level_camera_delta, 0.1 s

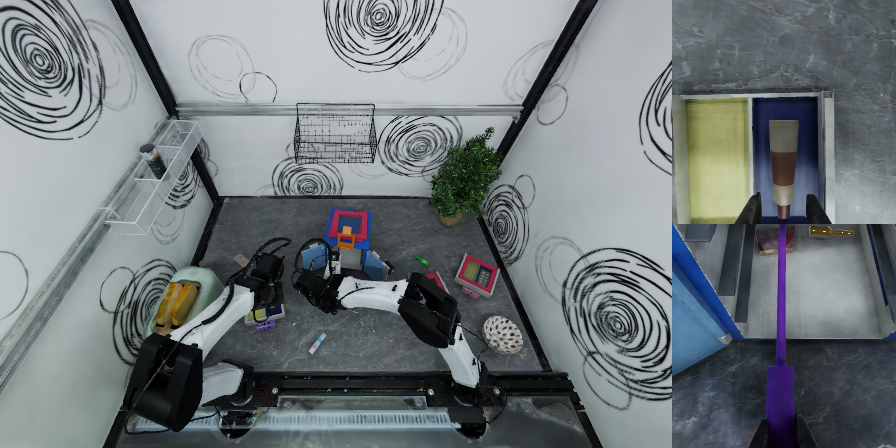R -3 837 448, 10 69 71, 99 1 -15, 16. L -209 825 380, -9 94 32, 97 1 26, 25. Camera 888, 0 77 64, 100 -1 0

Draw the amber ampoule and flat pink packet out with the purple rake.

R500512501498500501484 L500500500500500500499
